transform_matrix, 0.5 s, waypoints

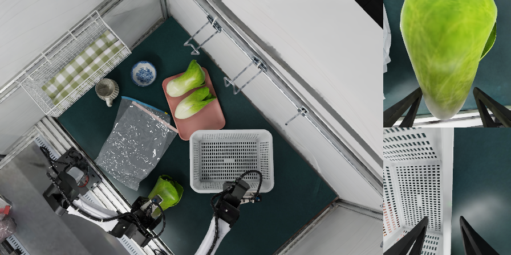R 447 -207 109, 31 -3 -95, -66 -73 -19, 59. L 138 -39 67, 46 -14 -88, 2 -99 17, 93. Camera 420 9 1398, 6 8 -100, 74 -67 -1
right matrix: 0.689 -0.656 0.309 0.447 -0.683 -0.730 -0.027 -0.207 0.243 -0.193 -0.951 0.109; gripper: 0.059
left matrix: 0.888 0.023 0.459 0.138 0.097 -0.986 -0.137 -0.039 0.449 0.166 -0.878 0.067; gripper: 0.093

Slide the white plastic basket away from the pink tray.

right matrix: 0.698 -0.655 0.288 0.442 -0.677 -0.735 -0.030 -0.207 0.232 -0.174 -0.957 0.100; gripper: 0.056
left matrix: 0.898 0.019 0.439 0.144 0.081 -0.989 -0.122 -0.038 0.432 0.145 -0.890 0.042
